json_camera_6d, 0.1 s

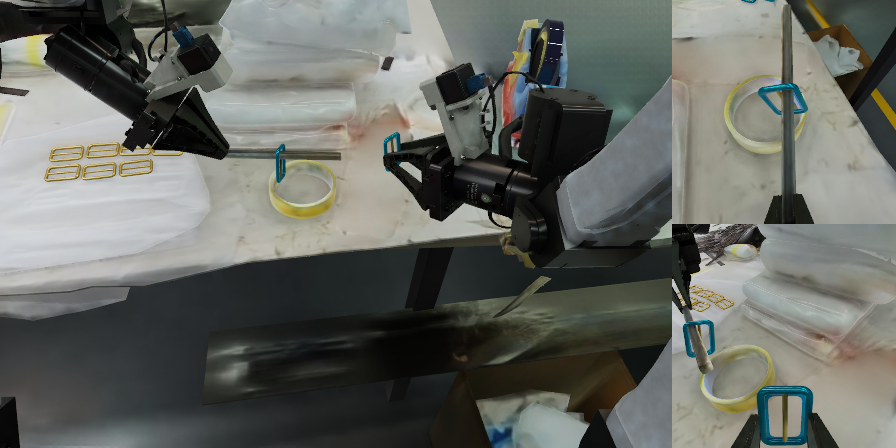R 75 -78 594, -73 -31 61, 68 -47 56, 28. L -140 -90 606, 77 52 37, -17 73 -66, 7. Camera 484, 3 -66 -75
{"right": {"position": [0.075, -0.078, 0.594], "rotation": [-0.114, -0.823, -0.557, 0.678, -0.474, 0.562], "gripper": 0.028}, "left": {"position": [-0.140, -0.090, 0.606], "rotation": [0.617, -0.441, -0.651, -0.174, 0.731, -0.660], "gripper": 0.007}}

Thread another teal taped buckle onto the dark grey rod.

{"right": {"position": [0.050, -0.070, 0.579], "rotation": [-0.121, -0.694, -0.710, 0.506, -0.658, 0.557], "gripper": 0.000}, "left": {"position": [-0.140, -0.090, 0.606], "rotation": [0.617, -0.441, -0.652, -0.174, 0.731, -0.660], "gripper": 0.000}}
